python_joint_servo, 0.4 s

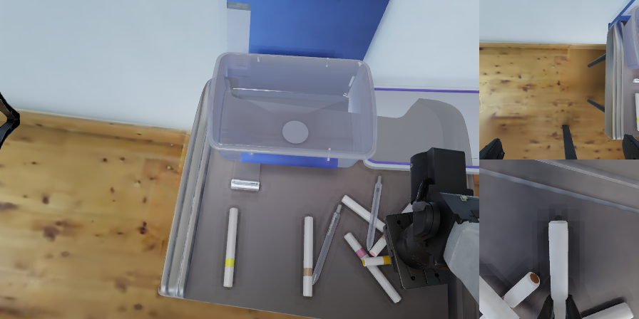R joints -3 86 42 -45 6 76, 220 -258 23, 1 -11 -99, -98 -19 1, 11. L joints 13 77 98 -84 7 12, 274 273 316, 46 -2 -89, -1 -100 2, 93. Camera 102 -16 704, 36 3 -93, 8 -100 0
right.servo_j([-0.048, 1.508, 0.725, -0.781, 0.103, 1.328])
right.gripper.move(0.011)
left.servo_j([0.230, 1.345, 1.715, -1.472, 0.123, 0.207])
left.gripper.move(0.093)

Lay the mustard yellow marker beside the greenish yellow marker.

right.servo_j([0.136, 1.108, 0.619, -0.805, 0.157, 1.325])
right.gripper.move(0.000)
